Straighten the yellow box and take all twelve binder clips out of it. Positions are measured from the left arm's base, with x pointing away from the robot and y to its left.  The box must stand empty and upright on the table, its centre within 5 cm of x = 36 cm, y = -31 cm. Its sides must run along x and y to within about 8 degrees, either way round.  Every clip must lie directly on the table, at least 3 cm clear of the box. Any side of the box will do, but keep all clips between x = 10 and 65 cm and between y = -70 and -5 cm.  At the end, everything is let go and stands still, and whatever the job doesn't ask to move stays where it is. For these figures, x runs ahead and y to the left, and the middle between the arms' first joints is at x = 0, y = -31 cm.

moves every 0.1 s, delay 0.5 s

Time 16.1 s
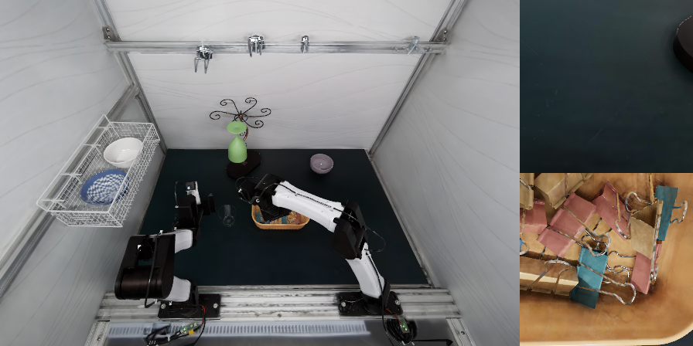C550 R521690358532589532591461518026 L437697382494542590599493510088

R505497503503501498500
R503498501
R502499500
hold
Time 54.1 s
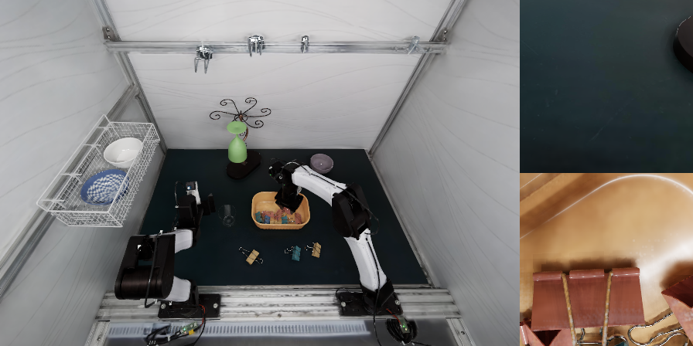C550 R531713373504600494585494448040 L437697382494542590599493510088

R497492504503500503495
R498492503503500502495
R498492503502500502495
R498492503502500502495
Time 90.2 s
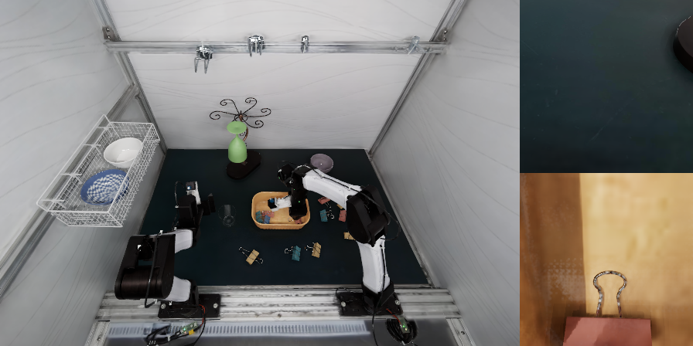C550 R538710366502600496500504600040 L437697382494542590599493510088

R501503500501500501495
R501503499501500500495
R501502499501500500495
R501502499501500500495
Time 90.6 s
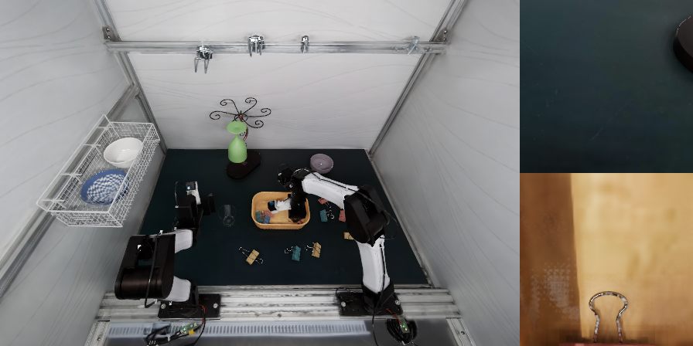C550 R538714367502600497500503600040 L437697382494542590599493510088

R501502499501500501495
R501501499501500501495
R500498500501500501495
R499496501501500501495
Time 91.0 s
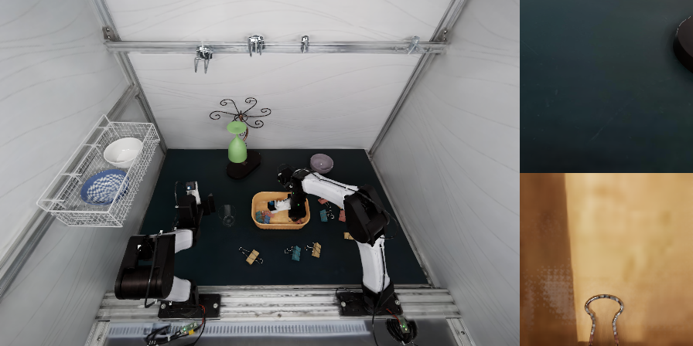C550 R538714367501600498500502600032 L437697382494542590599493510088

R499495502501500501495
R499495501501500501495
R499495501501500501495
R499495501501500501495
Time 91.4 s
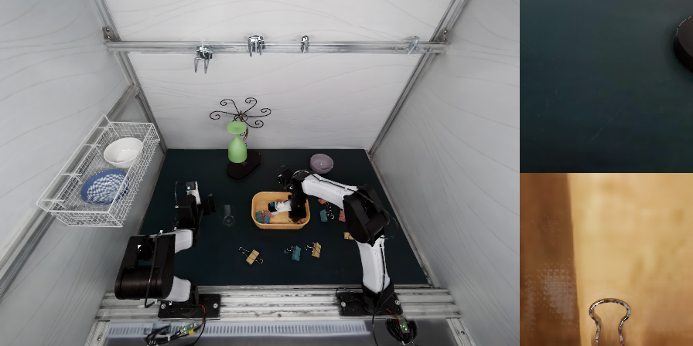C550 R538716366502600498500502600026 L437697382494542590599493510088

R499496501501500501495
R499497501501500501495
R499498501500500500495
R500499500500500500495
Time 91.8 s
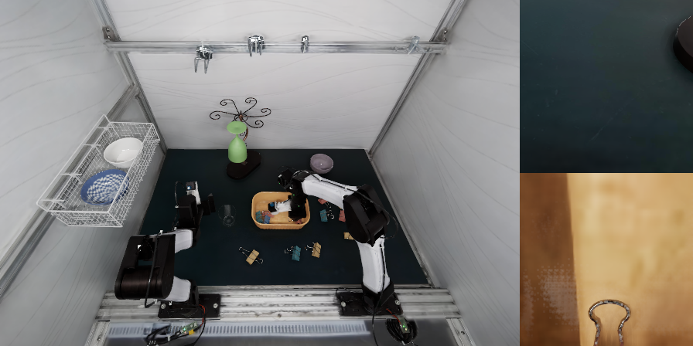C550 R538716366502600498500502600020 L437697382494542590599493510088

R500500500500500500508
hold
R501485498500500500490
R502471496
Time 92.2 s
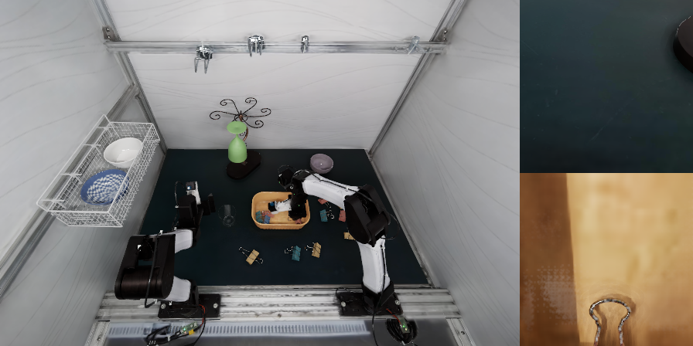C550 R538715367501600499500501600016 L437697382494542590599493510088

R502443496501500501490
R502422497502500502490
R510417489502500502490
R520423477
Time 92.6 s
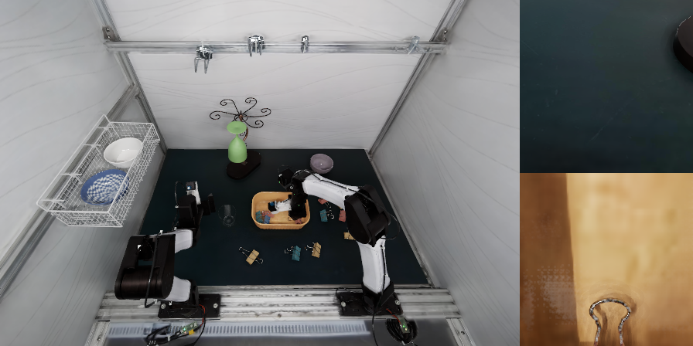C550 R538715367501600499500501600016 L437697382494542590599493510088

R539465458495500497490
R550502449493500495490
R559529440492500494490
R557536445495499496490
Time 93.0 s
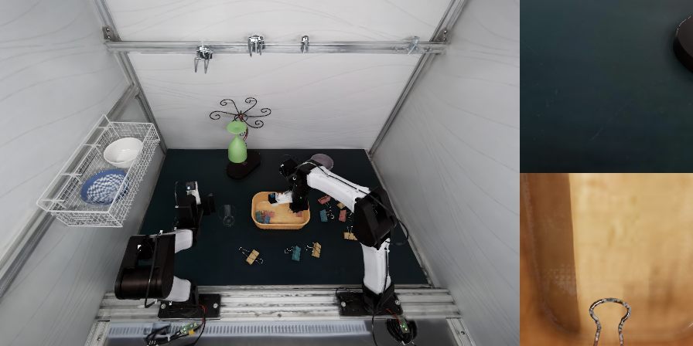C550 R537697369497600504500496600016 L437697382494542590599493510088

R552537452
R550537456501497500490
R538546467501497501490
R528555478501496500490
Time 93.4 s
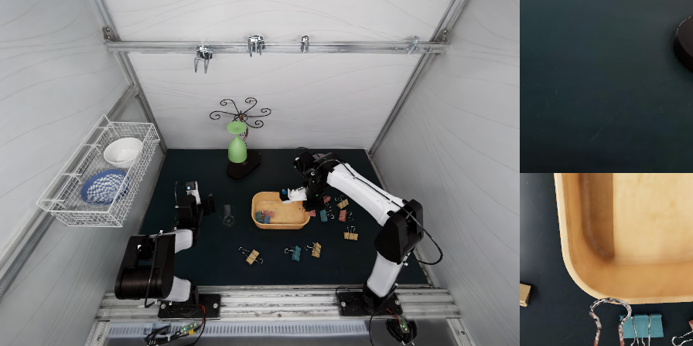C550 R546682359497600505502495600016 L437697382494542590599493510088

R513553492501496500490
R504546501502496501490
R498531508504497502490
R498525507503498501490
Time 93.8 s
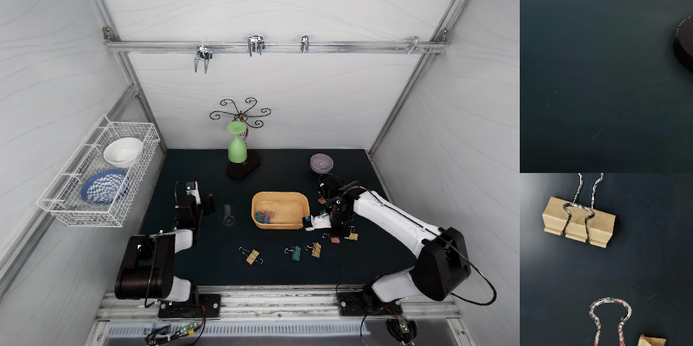C550 R568695336501600499504501600016 L437697382494542590599493510088

R500518503501498500519
R501513500499499500519
R502509499498499499515
R502508497497499499500
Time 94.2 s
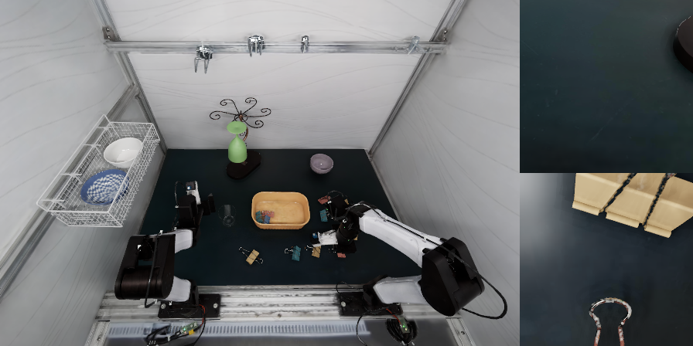C550 R574709329502600497502503600016 L437697382494542590599493510088

R503508496497499498500
R503508496497499498500
R503508496497499498500
R503507496497499498500
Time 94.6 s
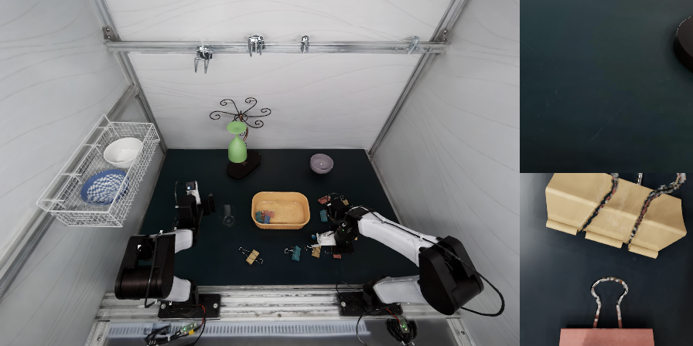C550 R573713331500600502502498600033 L437697382494542590599493510088

R502505497
R501502499
hold
hold
hold
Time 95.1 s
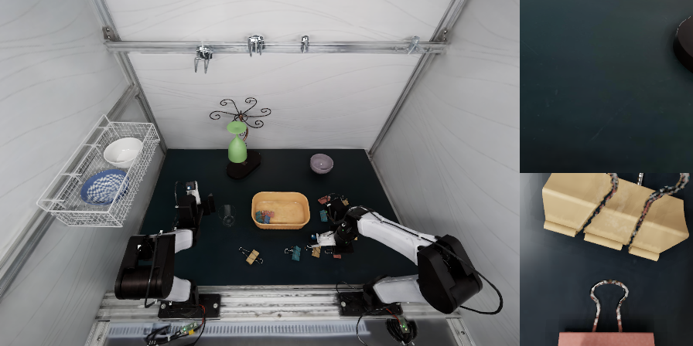C550 R573714331500600501502499600033 L437697382494542590599493510088

R501481497
R502461495
R489441503503499502500
R476428511507499504500
R455449521509500506500
R440473526511501508500
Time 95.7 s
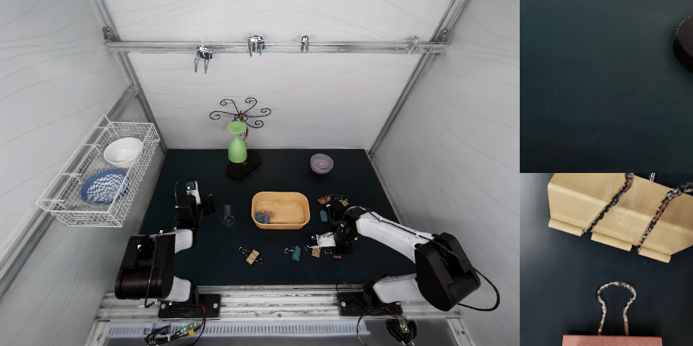C550 R574715331501600499501501600033 L437697382494542590599493510088

R432495531512503509496
R426502540515504511500
R420498549520505514495
R416494554523505516500
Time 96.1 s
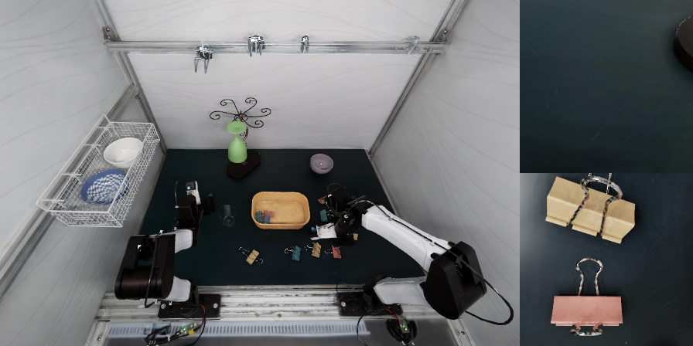C550 R568699335497600507498493600033 L437697382494542590599493510088

R416492554524505517500
R417491553524505517500
R430489546521505516500
R441487539518504515500
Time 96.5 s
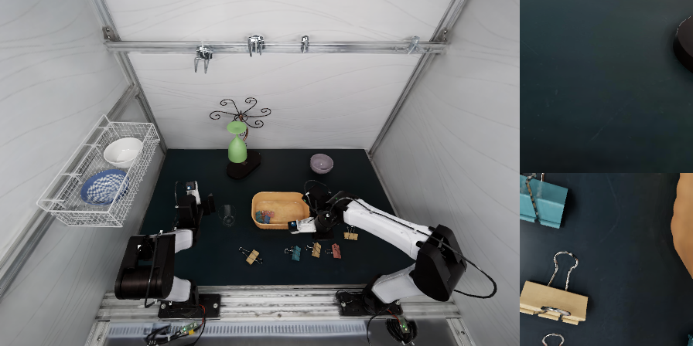C550 R549699342493599514495485599030 L437697382494542590599493510088

R461484528513504512500
R474483520510503509500
R483484513507503507500
R486486510505502506500
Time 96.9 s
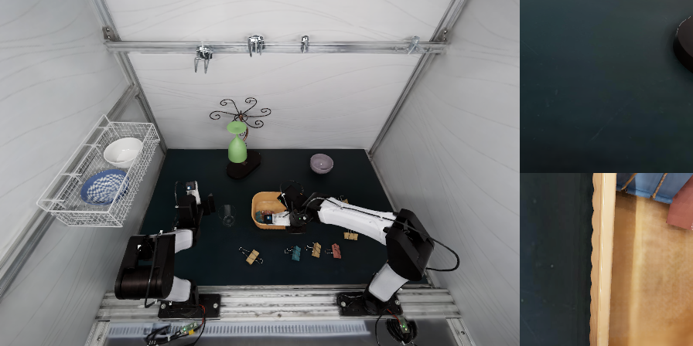C550 R527702354483594531497468595028 L437697382494542590599493510088

R487487508504502506500
R487487508504502506500
R489489506503502505500
R493493504502501503500
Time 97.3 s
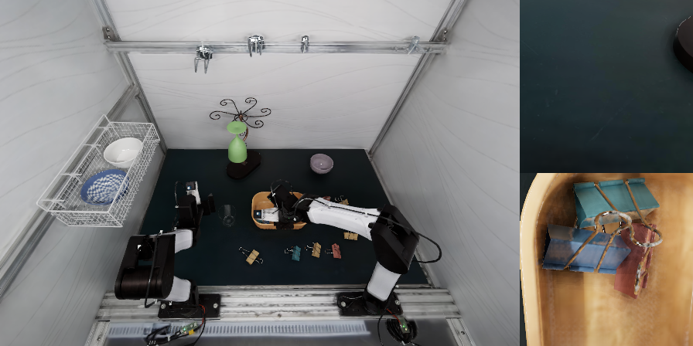C550 R518702360478589540500459591028 L437697382494542590599493510088

R497498502
hold
hold
hold
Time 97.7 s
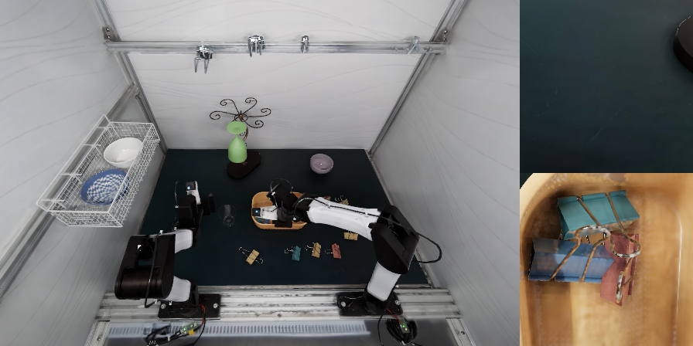C550 R516700362476587543503457590028 L437697382494542590599493510088

hold
hold
R494512508500501500495
R487524517499501501495
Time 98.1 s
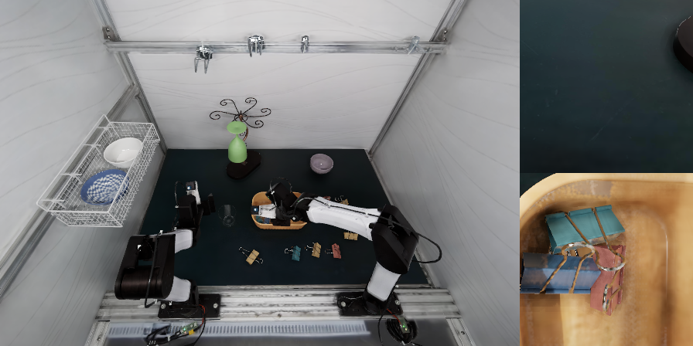C550 R514699363474586544504456589028 L437697382494542590599493510088

R486531521499501501495
R488530519
R493517514
R495506511502500503500
R497499508502500503500
R498499505
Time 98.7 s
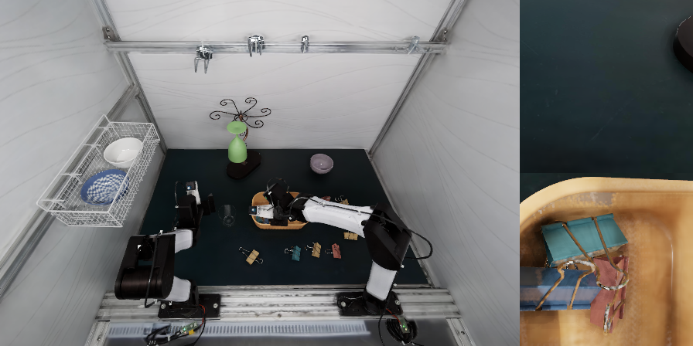C550 R512704365475587543504456590023 L437697382494542590599493510088

R500500505500500502495
R501500507500500501495
R502500506499500501495
R502500505499500500495
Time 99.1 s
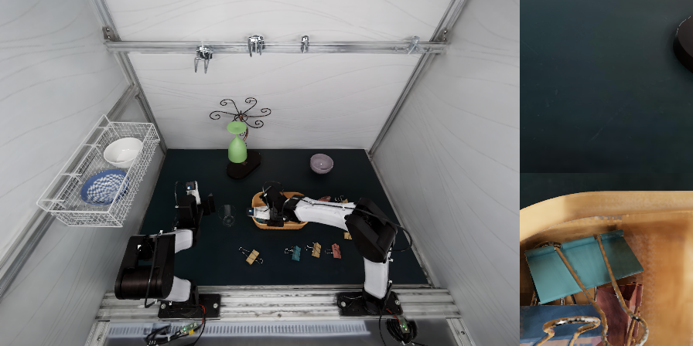C550 R510711368476587543505456590022 L437697382494542590599493510088

R502501503499499500495
R502501501499499500495
R502502500499499500495
R502502500499499500495
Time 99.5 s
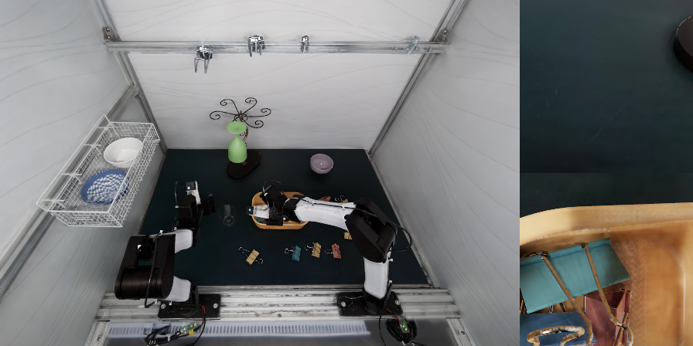C550 R509710369475586545506455589017 L437697382494542590599493510088

R502502500499499500495
R502502500
R502502499
R502503497
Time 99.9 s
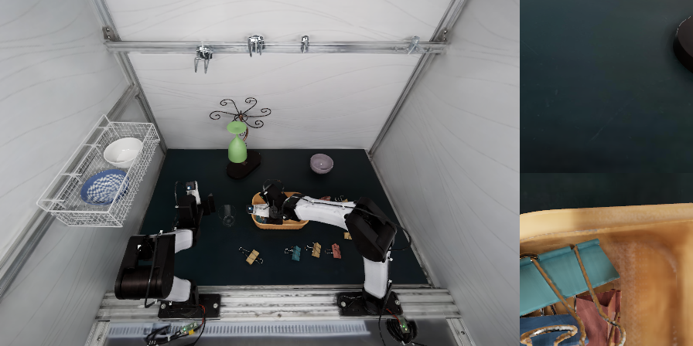C550 R509710370475586545507455589009 L437697382494542590599493510088

R502503496
R502503496498499499508
R502503496
R504499510501500499490
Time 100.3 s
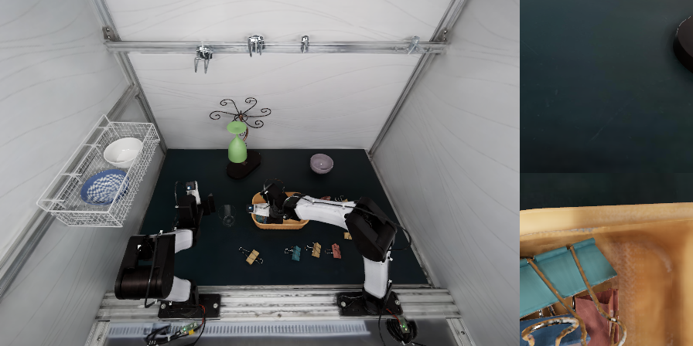C550 R509710371474585546507454589002 L437697382494542590599493510088

R506494523504500499499
R507478526504500498499
R506464525504500498500
R507441511504501499500
R511426499504503499500
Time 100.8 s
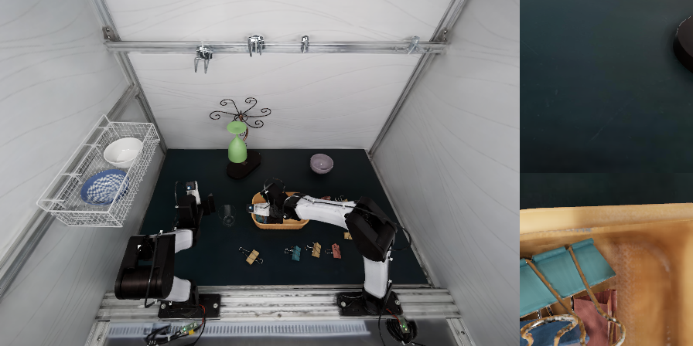C550 R509710371474585545506454589002 L437697382494542590599493510088

R535439481503509497500
R556453470504516497500
R574474460504522495500
R583491458504525493500
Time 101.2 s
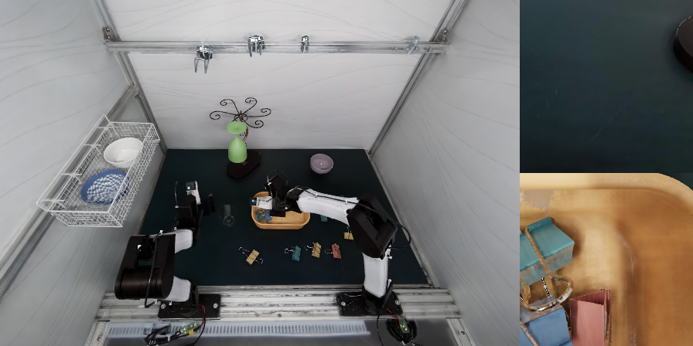C550 R512707377476586546506454589002 L437697382494542590599493510088

R584496461505527493500
R584493463508528494500
R583490464511528495500
R583490463512528495500
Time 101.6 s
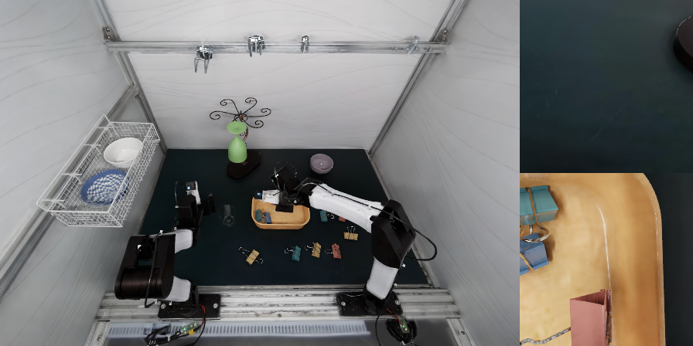C550 R521691371480586547511455588002 L437697382494542590599493510088

R584492463513527495500
R585494463513527494500
R585499463514527493500
R585504463514526493500
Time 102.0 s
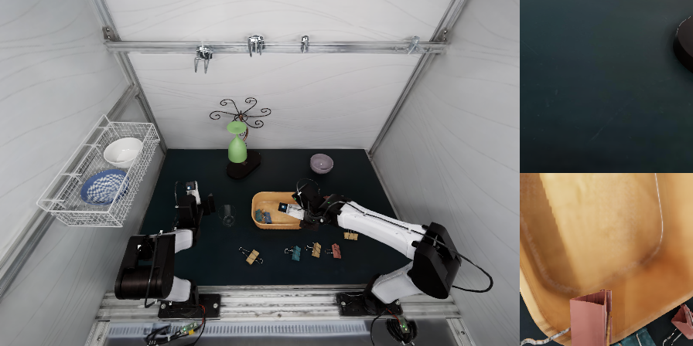C550 R547693355497588548526454585002 L437697382494542590599493510088

R570524473512522493500
R554541482510517493500
R531542494508510494500
R514533503509506497500
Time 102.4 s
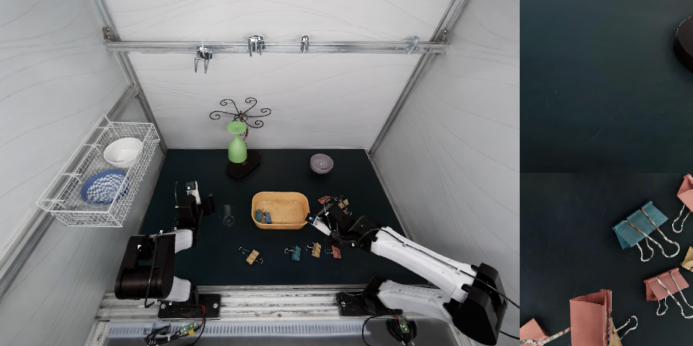C550 R572692341512583554544447573002 L437697382494542590599493510088

R502513512512504500500
R499504514513503501500
R499502508509502501516
R501501503506502500516
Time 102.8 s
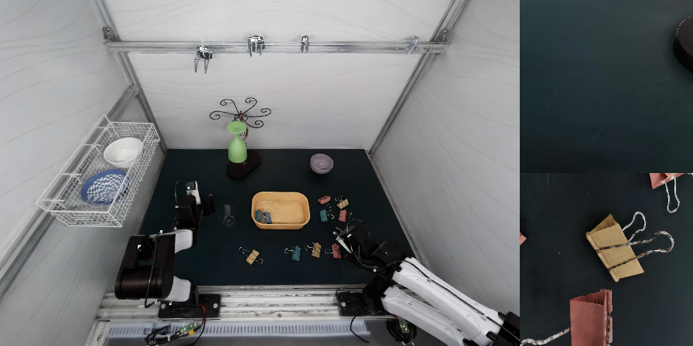C550 R592704329527580554553441561002 L437697382494542590599493510088

R501499502505501500512
R500496504505502500500
R501496504505502500500
R501496504505501500500
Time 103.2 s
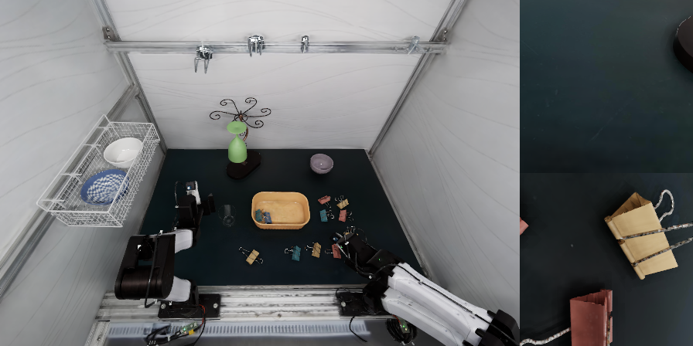C550 R594711330530577556555438556003 L437697382494542590599493510088

R501495504505501500500
R501495504505501499500
R501496504504501499500
R502497503503501499500
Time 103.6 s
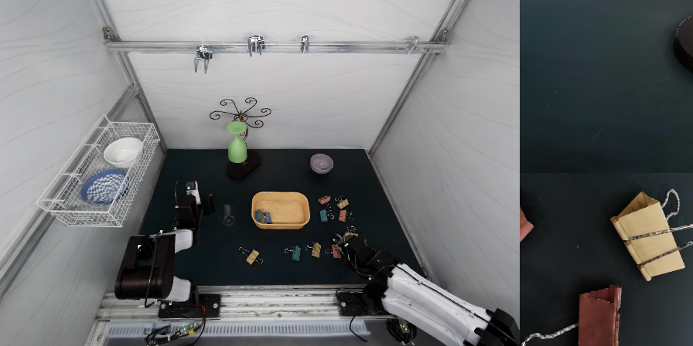C550 R594713329530577556555438556016 L437697382494542590599493510088

R502498502
R502499501
hold
hold
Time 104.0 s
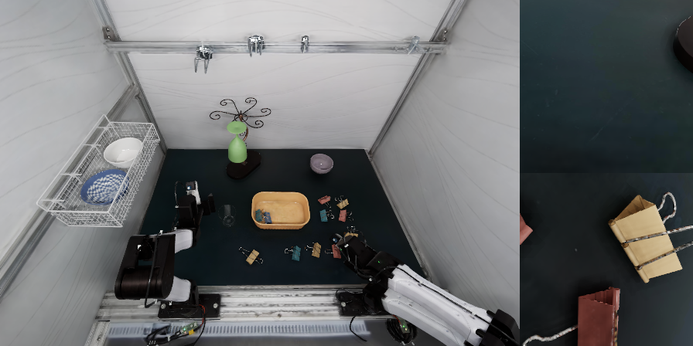C550 R594712329529576558555437555016 L437697382494542590599493510088

hold
hold
R496481490
R492461481
